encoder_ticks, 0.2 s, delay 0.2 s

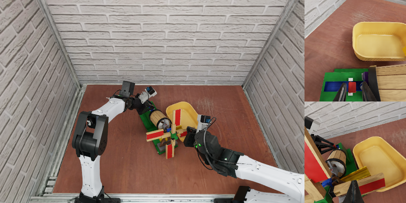R joints 52 63 35 1 33 38, 281 -99 203, 88 25 -40, 10 -93 -36, 0. L joints -15 115 85 -18 38 35, 465 73 137, 33 -73 -60, -91 -42 1, 23. Camera -131 70 901, 63 0 -77, 0 -100 0
2638,2761,2443,2057,2421,2482,0,1880,3361,3011,1841,2482,2450,23

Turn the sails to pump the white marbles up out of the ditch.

2621,2795,2459,2109,2390,2466,0,1901,3329,3024,1791,2498,2470,23
